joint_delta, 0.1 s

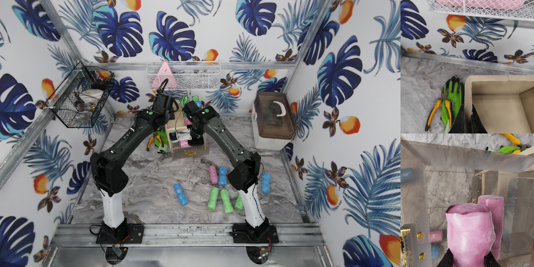R joints 37 123 135 -84 -8 -65, 362 -11 215, 15 30 -94, 96 18 21, 26. L joints -28 115 116 -42 -30 -24, 520 129 274, 81 15 -57, 18 -98 -1, 8. Camera -116 -58 886, 62 0 -78, 0 -100 0

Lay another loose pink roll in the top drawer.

R503467412600537499474 L503501502498502504492
